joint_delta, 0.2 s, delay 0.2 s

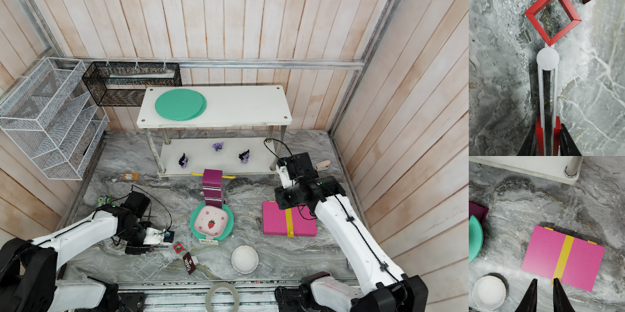R joints 15 67 61 -57 1 1, 270 -237 191, 44 10 -89, 24 -97 1, 17. L joints -18 77 35 -45 9 73, 176 219 28, -1 -16 -99, -100 2 0, 22. Camera -118 -57 882, 63 -2 -78, -2 -100 1

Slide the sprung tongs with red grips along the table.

R500500500500500500501 L506519495521502501534
